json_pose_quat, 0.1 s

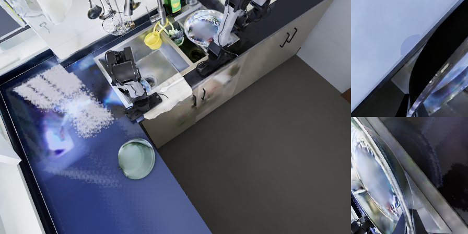R 110 -428 33, 46 42 -78, -61 -49 -63, 8. L 148 246 -58, 22 29 -93, 68 -73 -6, 8. Camera -511 305 1006, 34 -16 -93, -57 -82 -6
{"right": {"position": [0.110, -0.428, 0.033], "rotation": [0.307, -0.854, 0.401, -0.128], "gripper": 0.008}, "left": {"position": [0.148, 0.246, -0.058], "rotation": [0.095, -0.916, -0.357, -0.156], "gripper": 0.008}}

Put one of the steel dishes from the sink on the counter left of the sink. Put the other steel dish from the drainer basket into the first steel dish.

{"right": {"position": [0.110, -0.422, 0.071], "rotation": [0.321, -0.847, 0.405, -0.123], "gripper": 0.000}, "left": {"position": [0.144, 0.241, -0.032], "rotation": [0.065, -0.933, -0.323, -0.145], "gripper": 0.000}}
